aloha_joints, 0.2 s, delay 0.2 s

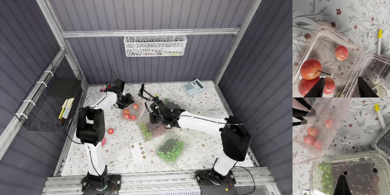R joints 48 98 70 -22 13 33, 330 10 138, 58 31 -76, 25 -95 -20, 0. L joints -13 114 89 -40 16 -35, 456 162 107, 36 -35 -87, 24 -86 45, 56. Camera -127 64 870, 64 -2 -77, -4 -100 -1
[-0.219, 1.984, 1.554, -0.691, 0.286, -0.609, 0.60, 0.844, 1.714, 1.215, -0.379, 0.234, 0.568, 0.00]

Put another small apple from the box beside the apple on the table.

[-0.257, 2.131, 1.560, -0.533, 0.270, -0.646, 0.61, 0.844, 1.714, 1.215, -0.379, 0.234, 0.568, 0.00]
